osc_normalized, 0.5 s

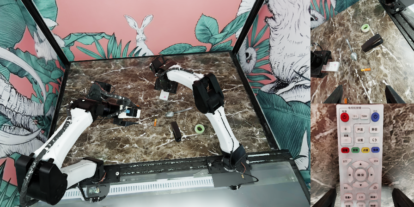R 448 -63 16, 27 -11 -96, -34 -94 1, 79. L 199 102 188, 5 -81 -59, -90 22 -37, 60. Camera -155 38 853, 52 -3 -85, -8 -100 -2

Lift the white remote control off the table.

[0.000, 0.000, 0.000, -0.001, 0.003, 0.000, -0.72, 0.008, 0.076, 0.040, 0.011, 0.113, 0.044, -0.30]
